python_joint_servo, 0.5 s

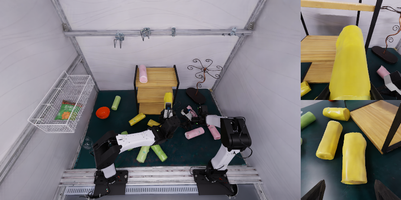R joints -1 103 51 -14 -56 -48, 350 -169 74, 25 83 -50, 90 -39 -20, 77. L joints -65 98 68 12 -55 -20, 323 -53 264, 98 -14 -17, -12 -99 7, 40. Camera -133 60 892, 65 0 -76, -1 -100 -1
right.servo_j([-0.014, 1.795, 0.894, -0.239, -0.985, -0.835])
right.gripper.move(0.077)
left.servo_j([-1.128, 1.715, 1.195, 0.210, -0.963, -0.343])
left.gripper.move(0.040)

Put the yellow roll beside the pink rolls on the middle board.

right.servo_j([-0.031, 1.804, 0.873, -0.188, -1.019, -0.804])
right.gripper.move(0.078)
left.servo_j([-1.143, 1.745, 1.212, 0.144, -1.017, -0.355])
left.gripper.move(0.000)
